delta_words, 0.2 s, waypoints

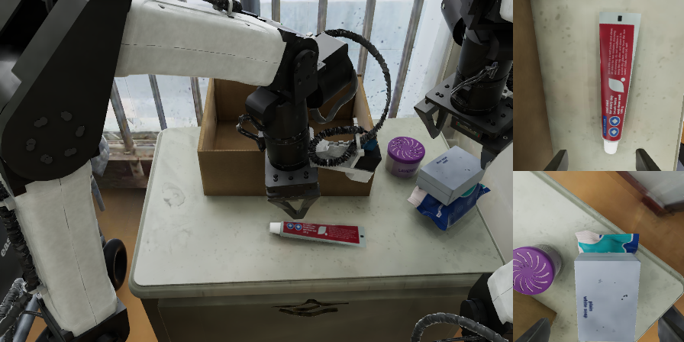R 285 426 471, 15 98 11, 60 0 -80, 80. L 48 477 420, 15 99 3, -3 3 -100, 50. Camera 550, -2 71 71, 100 2 0

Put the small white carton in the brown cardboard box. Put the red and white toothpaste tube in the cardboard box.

R right 0 open 1 L right 5 down 13 near 9 tipnear 2 cw 2
